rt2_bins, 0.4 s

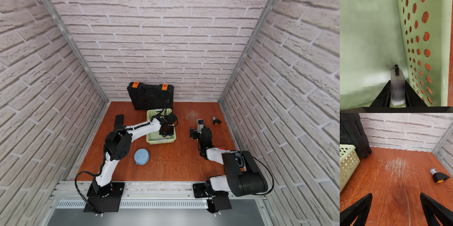R 375 -272 98, 91 2 -41, 5 -100 7, 91. L 355 -55 45, 23 -16 -96, -6 -99 15, 25. Camera -48 -61 800, 63 0 -78, 0 -100 1

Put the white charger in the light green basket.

0 128 128 128 128 128 128 0 128 128 127 128 128 128 255
